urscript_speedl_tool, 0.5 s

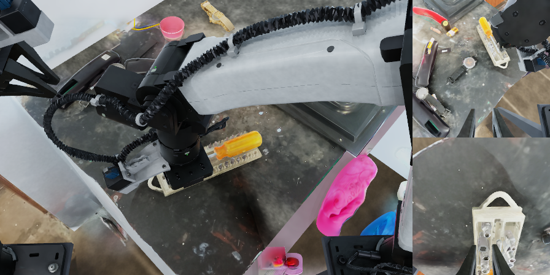R -32 517 227, -1 100 1, -41 -1 91, 18. L -218 374 300, 71 71 1, 3 -2 -100, 20. Camera 569, 1 87 50, 100 -2 0

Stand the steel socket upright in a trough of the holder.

speedl(in_tool([-0.001, -0.004, 0.006, 0.02, -0.03, 0.00]), a=5) # right
rq_move(203) # right
speedl(in_tool([0.000, 0.000, 0.000, 0.00, 0.00, 0.00]), a=5) # left
rq_move(201) # left
